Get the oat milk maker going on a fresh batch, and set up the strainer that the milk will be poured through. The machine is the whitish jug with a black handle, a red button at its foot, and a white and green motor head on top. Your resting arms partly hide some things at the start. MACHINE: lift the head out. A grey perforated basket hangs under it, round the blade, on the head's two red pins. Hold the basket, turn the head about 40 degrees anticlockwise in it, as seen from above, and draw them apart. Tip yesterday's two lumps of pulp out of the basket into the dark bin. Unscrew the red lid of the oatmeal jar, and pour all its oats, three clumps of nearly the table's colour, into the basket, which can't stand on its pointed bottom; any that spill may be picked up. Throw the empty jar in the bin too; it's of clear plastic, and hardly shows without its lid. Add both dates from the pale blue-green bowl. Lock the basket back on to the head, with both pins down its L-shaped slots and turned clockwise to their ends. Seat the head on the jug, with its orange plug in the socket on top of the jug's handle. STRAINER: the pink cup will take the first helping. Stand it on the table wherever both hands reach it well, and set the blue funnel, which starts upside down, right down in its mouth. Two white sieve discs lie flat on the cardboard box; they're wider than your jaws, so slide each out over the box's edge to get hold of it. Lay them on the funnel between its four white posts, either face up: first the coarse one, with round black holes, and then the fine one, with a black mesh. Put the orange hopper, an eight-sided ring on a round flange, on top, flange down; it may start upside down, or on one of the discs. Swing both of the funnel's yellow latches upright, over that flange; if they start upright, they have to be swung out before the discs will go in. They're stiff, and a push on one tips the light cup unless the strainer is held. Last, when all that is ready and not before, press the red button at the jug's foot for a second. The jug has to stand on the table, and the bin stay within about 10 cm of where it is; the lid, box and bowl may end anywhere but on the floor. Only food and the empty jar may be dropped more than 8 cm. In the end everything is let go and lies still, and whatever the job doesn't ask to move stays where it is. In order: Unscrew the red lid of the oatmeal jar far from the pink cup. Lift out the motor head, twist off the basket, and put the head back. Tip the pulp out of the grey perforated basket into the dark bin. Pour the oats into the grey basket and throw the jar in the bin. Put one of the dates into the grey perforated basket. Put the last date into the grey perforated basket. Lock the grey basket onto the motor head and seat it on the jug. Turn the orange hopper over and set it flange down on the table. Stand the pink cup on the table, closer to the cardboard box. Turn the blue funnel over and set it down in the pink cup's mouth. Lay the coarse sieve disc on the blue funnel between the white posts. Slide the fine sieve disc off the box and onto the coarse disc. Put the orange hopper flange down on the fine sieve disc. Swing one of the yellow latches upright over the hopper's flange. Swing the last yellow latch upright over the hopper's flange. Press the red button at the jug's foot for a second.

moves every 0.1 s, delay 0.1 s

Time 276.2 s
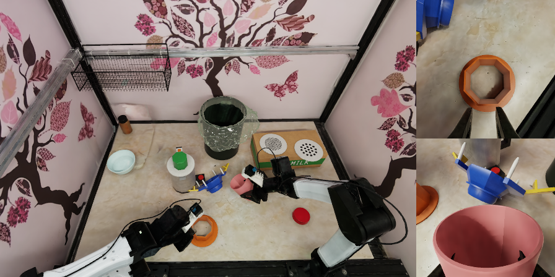C550 R532712355419556517527510596067 L484706315546581536563499423028

R494480499513491532500
R497479497513491530500
R500477495514491528500
R501479495514492522500
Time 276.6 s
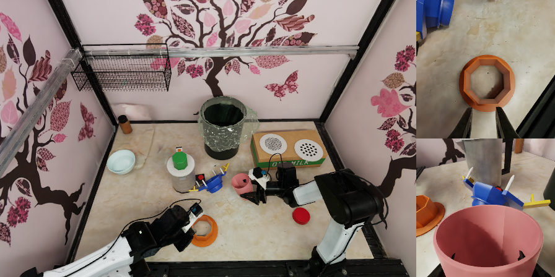C550 R532712355406531517522512597067 L484706315546581536563499423028

R501483494513493517500
R501488494511494511500
R501494494509495507500
R502497494506497504500
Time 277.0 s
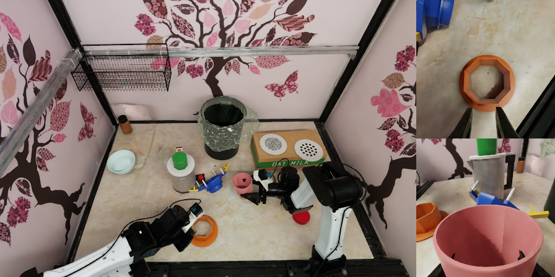C550 R533711355402515515516508598067 L484706315546581536563499423028

R503500494505498503500
R503502495504498502500
R503505495503499502500
R503504495
